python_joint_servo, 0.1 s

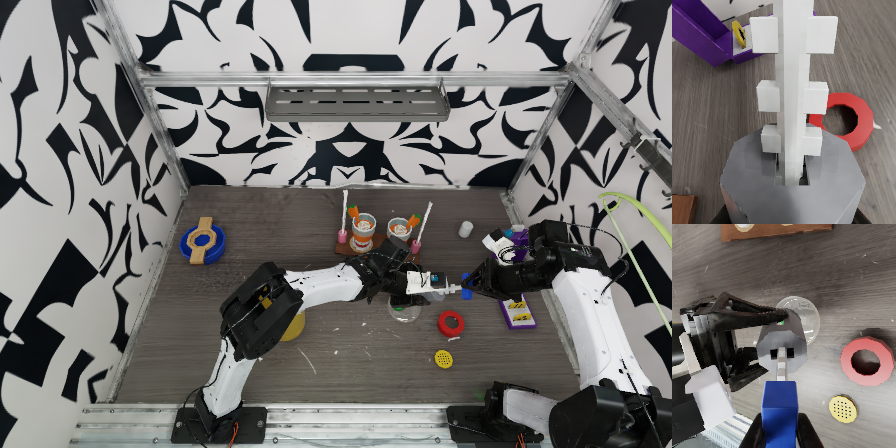R joints -11 68 66 -74 -36 2, 235 -248 206, 31 53 -79, -3 -82 -57, 16. L joints -55 118 82 -4 24 41, 273 -175 103, 9 -79 -61, -95 11 -28, 48. Camera -151 59 883, 64 -1 -77, -1 -100 1
right.servo_j([-0.190, 1.192, 1.155, -1.288, -0.623, 0.034])
right.gripper.move(0.016)
left.servo_j([-0.953, 2.051, 1.433, -0.067, 0.423, 0.710])
left.gripper.move(0.048)

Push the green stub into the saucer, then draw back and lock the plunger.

right.servo_j([-0.168, 1.200, 1.117, -1.249, -0.615, -0.110])
right.gripper.move(0.000)
left.servo_j([-0.965, 2.057, 1.430, -0.094, 0.400, 0.693])
left.gripper.move(0.005)
